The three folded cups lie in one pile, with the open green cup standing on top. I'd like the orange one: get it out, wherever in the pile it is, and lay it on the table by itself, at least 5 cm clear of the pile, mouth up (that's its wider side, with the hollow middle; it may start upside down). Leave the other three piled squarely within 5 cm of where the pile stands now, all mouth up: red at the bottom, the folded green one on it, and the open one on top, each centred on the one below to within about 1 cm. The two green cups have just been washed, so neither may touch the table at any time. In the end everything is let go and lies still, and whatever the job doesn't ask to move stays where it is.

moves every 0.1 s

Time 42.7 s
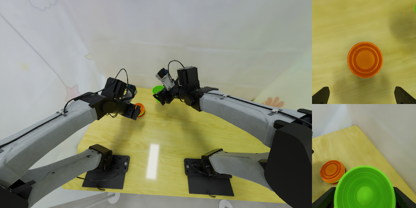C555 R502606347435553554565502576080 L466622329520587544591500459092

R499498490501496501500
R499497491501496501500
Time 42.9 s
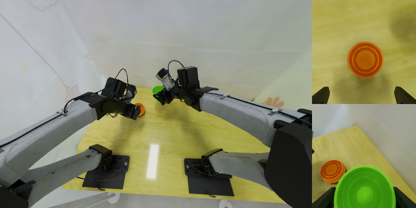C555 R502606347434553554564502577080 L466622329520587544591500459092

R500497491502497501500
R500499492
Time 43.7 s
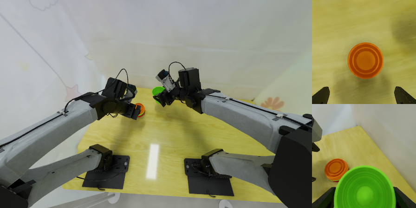C555 R502605344433552553562501578080 L466622329520587545591500459092

L502506502
L504513504
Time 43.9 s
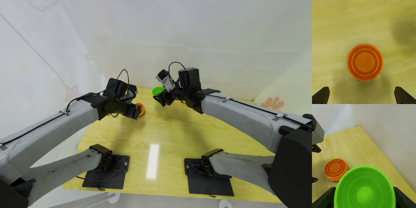C555 R502605344433551553562501578080 L467623330520587545591500459092

L505519506
L504515503
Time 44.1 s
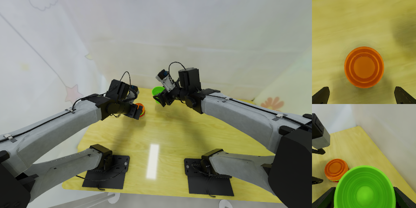C555 R502605344433551553562501578080 L468625331521586546591500459092

L503514504
L504510508
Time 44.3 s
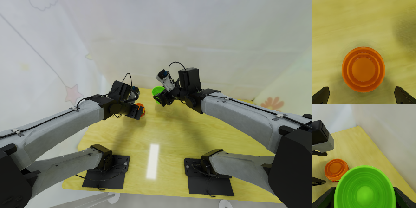C555 R502605344433551553562501578080 L469628332520587545591500459092

L505511508
L504509507
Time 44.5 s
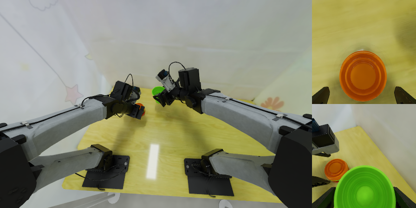C555 R502605344433551553562501578080 L469630333520587545591500459092

L503505507
L503503508
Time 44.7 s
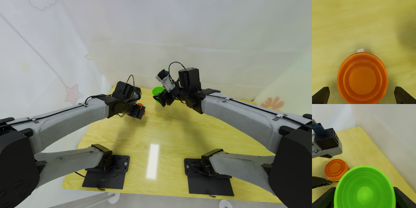C555 R502605344433551553562501578080 L470632334520588544591500459092

L504500509
L503497509
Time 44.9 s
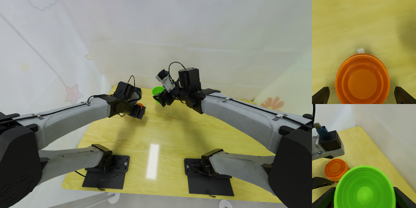C555 R502605344433551553562501578080 L470633334519588543591500459092

L504495510
L505493512
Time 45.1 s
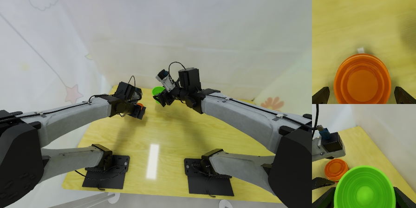C555 R502605344433551553562501578080 L470634335519588543591500459092

L505492512503500499500
L504490511503500498500
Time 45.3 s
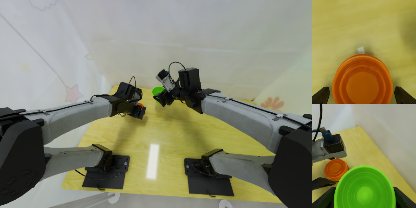C555 R502605344433551553562501578080 L470635335519589542591500459092

L504488511503500498500
L504488510503500498500
L504488510503500498500
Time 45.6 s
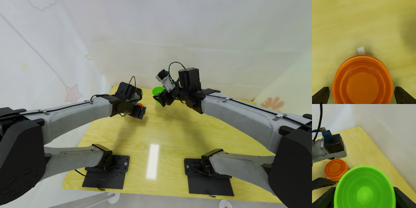C555 R502605344433551553562501578080 L470635335519589543591500459092

L504488510503500498500
L503490508503500498500
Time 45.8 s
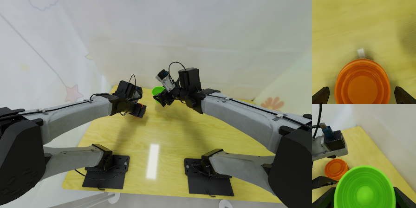C555 R502605344433551553562501578080 L471633337520588544591500459092

L502495505
L501498502
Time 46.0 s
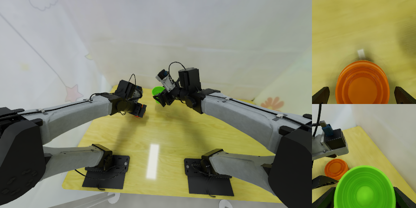C555 R502605344433551553562501578080 L471632337520587545591500459092

L501498502
L501498501
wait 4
L500499501500500500495
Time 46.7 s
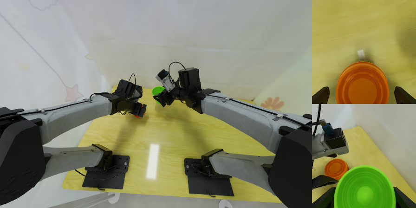C555 R502605344433551553562501578080 L471632337520587545591500459092

L500500501500500500495
L500500501500500500492
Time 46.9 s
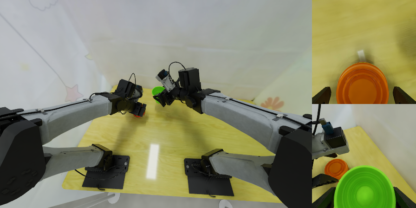C555 R502605344433551553562501578080 L471632338520587545591500459088

L500501500500500500492
L500501500499500500492
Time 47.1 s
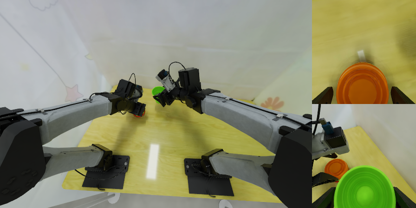C555 R502605344433551553562501578080 L471632338520587545591500459082

L500501499499500501492
L500497499499500501492
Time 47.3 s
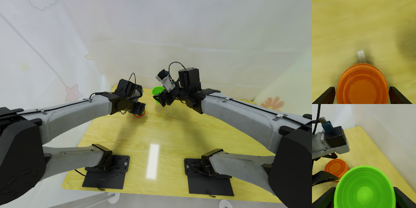C555 R502605344433551553562501578080 L472631338520587546591500459077

L499493499499500501492
L496482498499499499492
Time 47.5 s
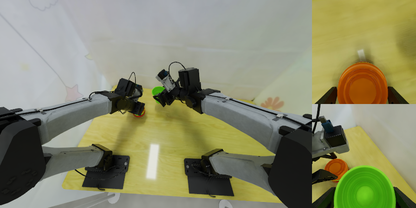C555 R502605344433551553562501578080 L471631337519588544591500459070

L494470497499499497492
R496501499 L487463493498498492492
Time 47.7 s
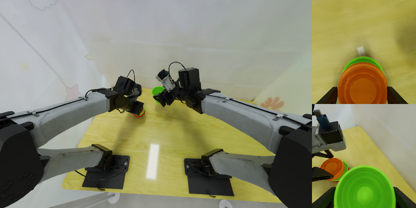C555 R502605344433551553562501578080 L470629336519589541591500460069

R492501498 L481461490497497488495
R492502498 L484472489497499488495
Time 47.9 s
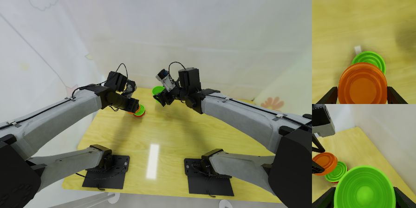C555 R501605345433551554563500578080 L465621334522589540593493465069

R480505495 L485475487495501487506
R470507492 L482476483493502485500
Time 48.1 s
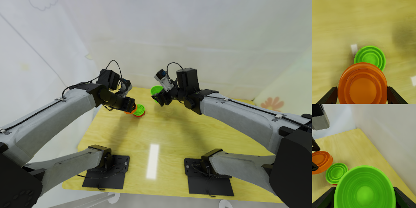C555 R498604344432549555562499578080 L461619331526590535594486468069

R472509493497500500500 L486478486496502486500
R471515494495501499500 L488475487498503485500
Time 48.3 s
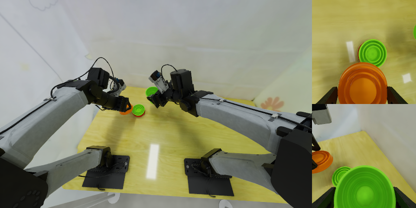C555 R493604342431549553561499579080 L457616329531590532593478472069

R466516495496502499500 L486473483496503484500
R469513495496502499500 L487476487498503486500
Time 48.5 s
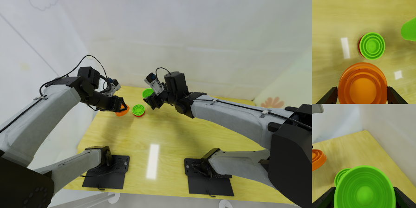C555 R488607341431550552560500580080 L453612325536589528592470476069

R467511496497503499500 L488475490500504485500
R466507499498503500500 L488478487498504485500
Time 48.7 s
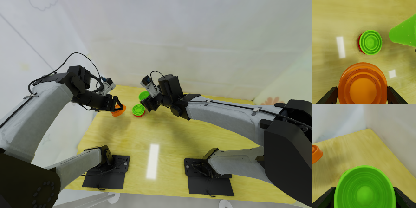C555 R483609339431551551560501580080 L450609323541588525590463478069

R466504499 L488481490498504487500
R470502502 L493484495502505490500
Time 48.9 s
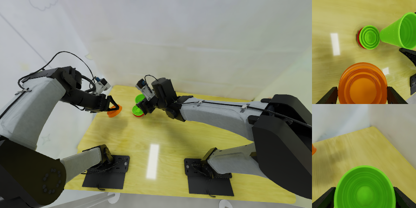C555 R478612337432553551560501580080 L447606321546586522588457480069

R473500504501503501500 L497488498503505492500
R476502504 L499490498503504494500
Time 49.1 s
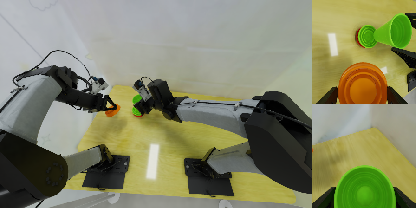C555 R475613337432552551561501579080 L446605320549585522587455479069

R479503504 L499492498502503494500
R484502505 L501494499502502495500
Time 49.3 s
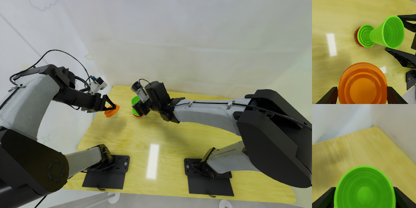C555 R474614337433553552561501579080 L445604320550584521586454479069

R487502505 L502496500502502496500
R488502505 L503497500502502497500
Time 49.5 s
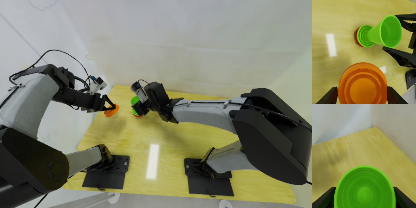C555 R473615337433552553562501578080 L445604320551583521586454478069

R489505503 L503497500502501497500
R491507502 L503497500501501497500
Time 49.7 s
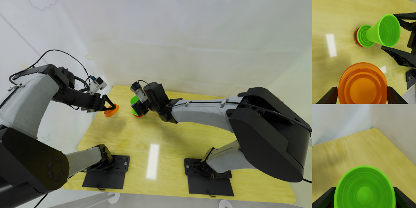C555 R472615338433551553562501578080 L445604320551583521586453477069

R492508501 L503497500501501497500
R493509500 L502498500
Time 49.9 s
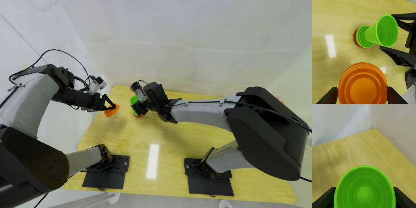C555 R472615338432550554562500578080 L445603320552583522585453476069

R494509499
R494510498
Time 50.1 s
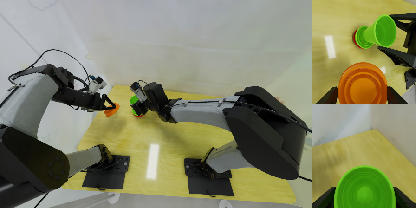C555 R471615338432550554562500578080 L446603320553582522584452476069

R495509498
R495509498
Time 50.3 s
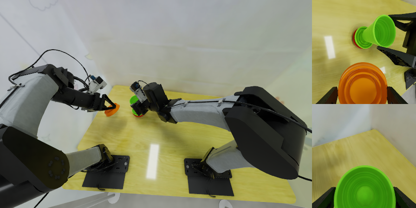C555 R471615339432550554562500578080 L446603320553582522584452475069

R495509498
R495509498
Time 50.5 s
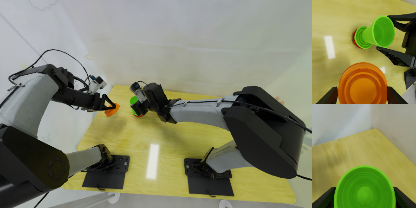C555 R471616338432550554562501578080 L446603320553582522584452475069

R496507499
R497502500
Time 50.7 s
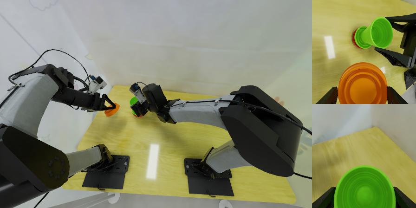C555 R471617338433551553562501578080 L446603320553582522584452476069

R498501500
R498501500
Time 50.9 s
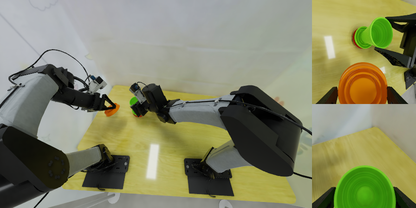C555 R471617338433551553562501578080 L446603320553582522584452476069

R498501500
R498500500
hold
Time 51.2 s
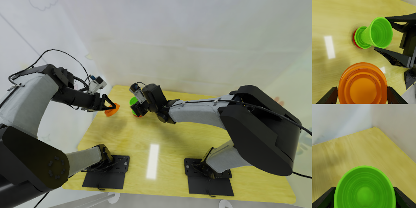C555 R470617338433551553562501578080 L446603320553582522584452476069

hold
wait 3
R500500500500500500514
